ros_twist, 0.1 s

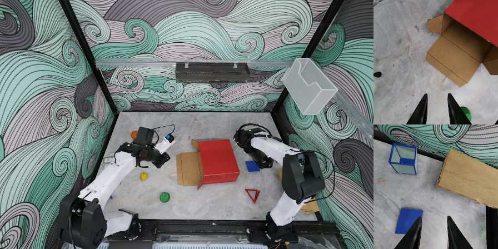R 275 -328 126, -1 -67 -74, -96 -21 20, 37. L 286 174 165, 39 -41 -82, -71 -70 1, 30. Camera -122 68 884, 65 1 -76, 1 -100 0

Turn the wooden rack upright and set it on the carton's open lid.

right_twist: {linear: {x: -0.009, y: -0.057, z: -0.179}, angular: {x: -0.21, y: -0.27, z: -0.27}}
right_gripper: {position: 0.038}
left_twist: {linear: {x: 0.000, y: 0.000, z: 0.000}, angular: {x: 0.00, y: 0.00, z: 0.00}}
left_gripper: {position: 0.030}
